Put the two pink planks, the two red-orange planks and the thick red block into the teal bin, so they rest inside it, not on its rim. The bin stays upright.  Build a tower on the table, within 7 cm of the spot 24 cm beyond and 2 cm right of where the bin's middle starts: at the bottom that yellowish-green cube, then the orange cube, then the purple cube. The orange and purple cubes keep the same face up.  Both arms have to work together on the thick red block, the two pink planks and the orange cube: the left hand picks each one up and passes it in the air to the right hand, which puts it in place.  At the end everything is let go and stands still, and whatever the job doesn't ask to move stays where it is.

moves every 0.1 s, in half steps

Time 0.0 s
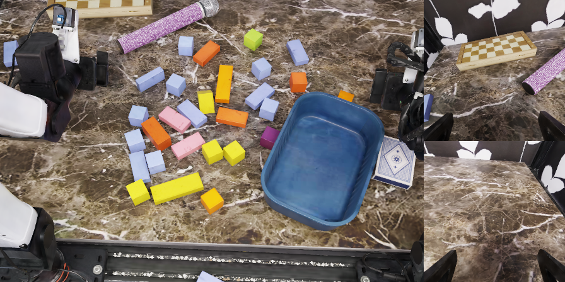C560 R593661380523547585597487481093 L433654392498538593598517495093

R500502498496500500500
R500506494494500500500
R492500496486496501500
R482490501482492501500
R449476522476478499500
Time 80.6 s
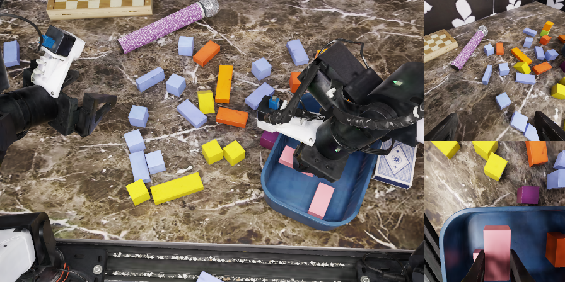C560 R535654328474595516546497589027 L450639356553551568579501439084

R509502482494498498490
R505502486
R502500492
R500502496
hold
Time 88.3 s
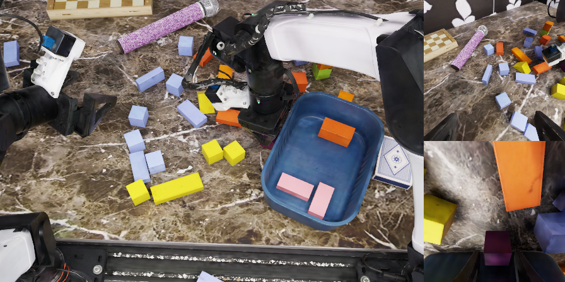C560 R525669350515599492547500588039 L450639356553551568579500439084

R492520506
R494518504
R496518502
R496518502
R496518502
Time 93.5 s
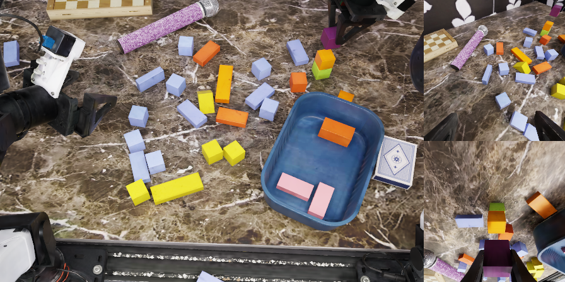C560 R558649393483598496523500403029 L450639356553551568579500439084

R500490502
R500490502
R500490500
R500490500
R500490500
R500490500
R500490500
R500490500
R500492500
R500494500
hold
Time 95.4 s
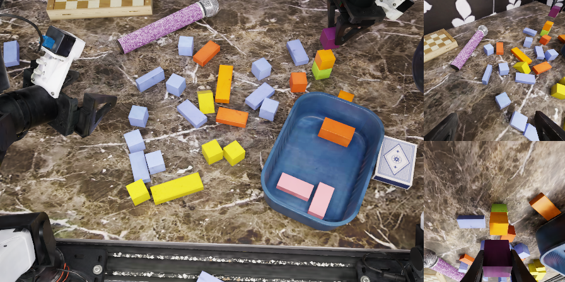C560 R558651394483598497523501403029 L450639356553551568579500439084

R502544502500500498490
R502530502500498500490
R502516504
R502510502
R500510498
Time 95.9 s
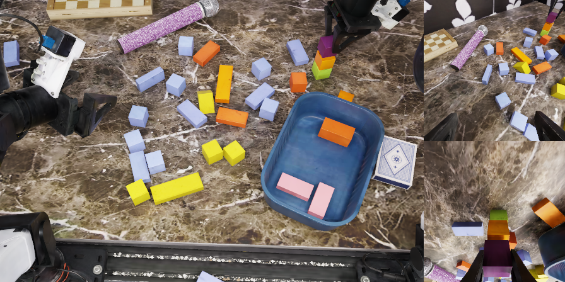C560 R558655394483598497523501403029 L450639356553551568579500439084

R500506498
R500506498
R500504498
R500504496
R500504498
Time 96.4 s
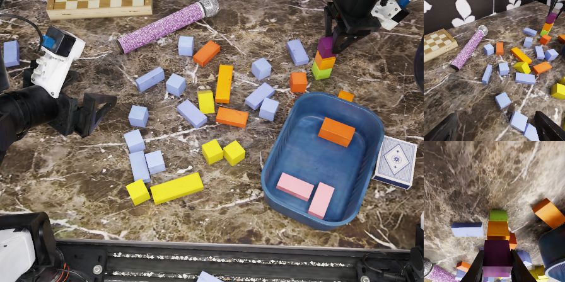C560 R558656393483598497523501403029 L450639356553551568579500439084

hold
hold
hold
hold
R500502498498502498523
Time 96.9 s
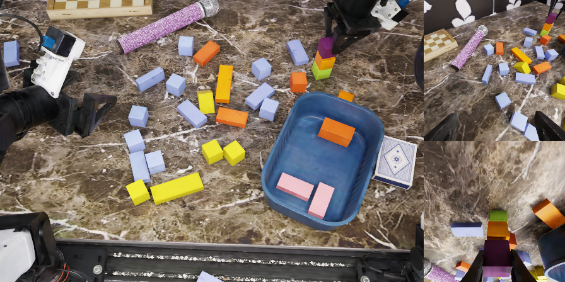C560 R558656394483598497523501403032 L450639356553551568579500439084

R500502498498502498523
R502502498498502498516
hold
R504498496
R504494492496502498500
R503476488
R503458486
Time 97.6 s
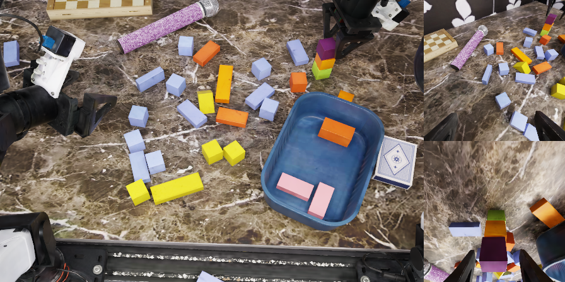C560 R558655393483598496523500403051 L450639356553551568579500439084

R502434496502498498500
R498422506508494498500
R481438519518474495500
R465470526524454491500
R429514523525422485500
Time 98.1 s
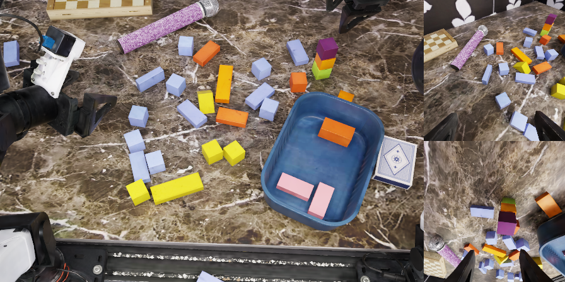C560 R555641396483598506535512407051 L450639356553551568579500439084

R401532529533398482500
R381542535539380480513
R376546538543372480513
R376540546547370482515
R378546548547368480509
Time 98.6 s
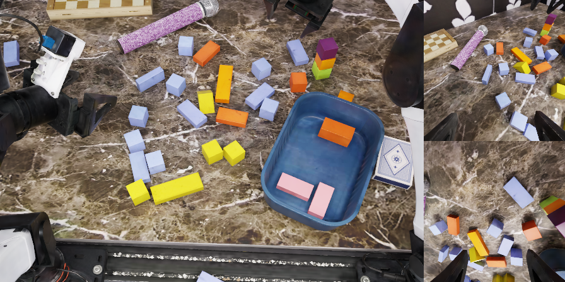C560 R532646398483597516588522459070 L450639356553551568579500439084

R378554546545368480511
R376568544543366478507
R374570542543366478500
R370562542543366480500
R378556538541376484500
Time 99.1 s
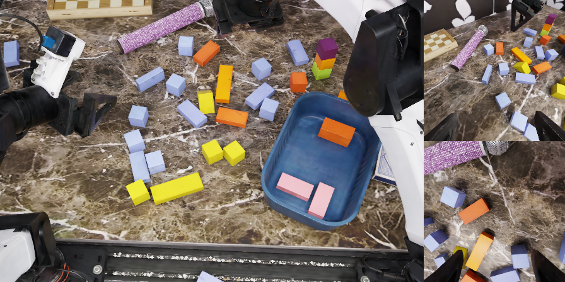C560 R509655402477595523591512540078 L450639356553551568579500439084

R387556533537388486500
R421562520525418487500
R445564513516442491500
R468556503506464494500
R478546505502478498500
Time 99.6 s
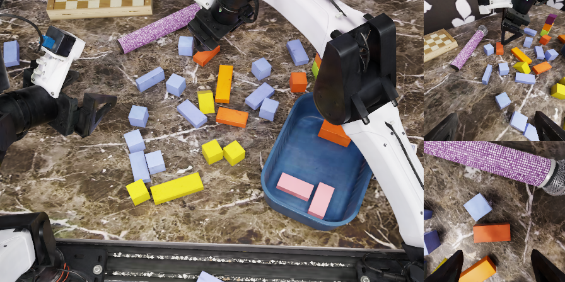C560 R498661405474593525567499575078 L450639356553551568579500439084

R480534507502486502500
R480532503500492502500
R482532503498494502500
R482532503498494504500
R482532503498494504500
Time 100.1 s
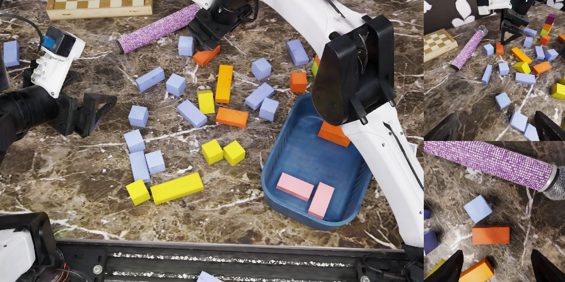C560 R498661405473593525564498576078 L450639356553551568579500439084

R482534501498496502500
R486532501
R488528499
R492516498
R494500500
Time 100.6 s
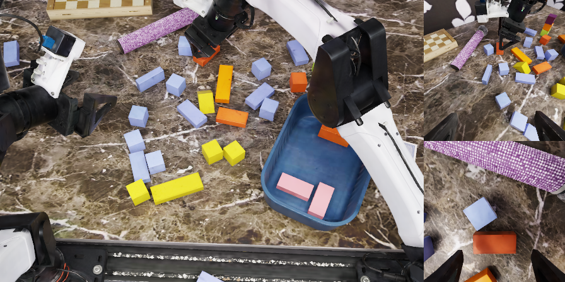C560 R496666405473593523563499577078 L450639356553551568579500439084

R498494502
R500494500
R502496500
R502496500
R502494500
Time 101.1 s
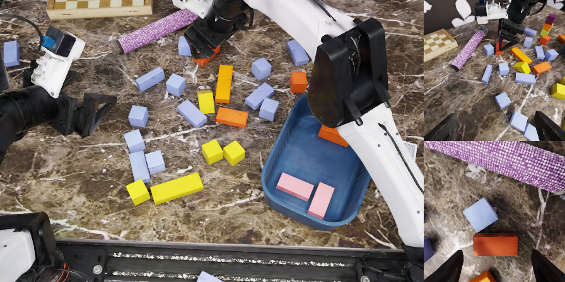C560 R496667405473593523563499577078 L450639356553551568579500439084

R500488502
R500488502
R500488502
R502490500
R502494498
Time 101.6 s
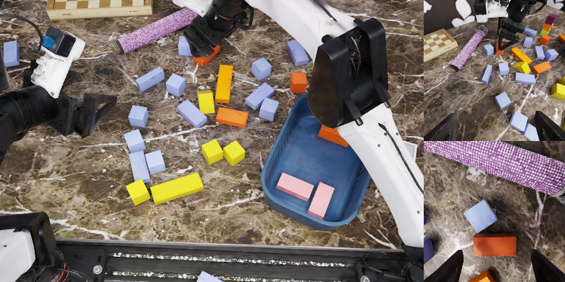C560 R495666405472593524563499577078 L450639356553551568579500439084

R502496498
R502496498
R502496500
R502496500
R500494502
R500496502
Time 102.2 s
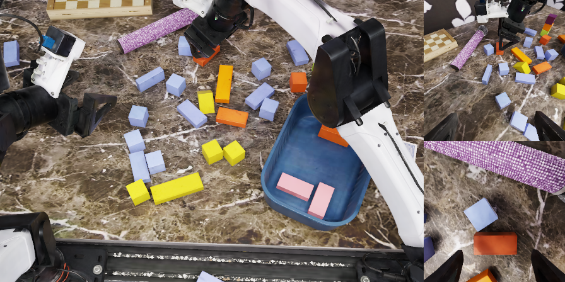C560 R496666405473593523563499577078 L450639356553551568579500439084

R498502502
R498510502
R496526502498500500500
R496542500496500498500
R496542500
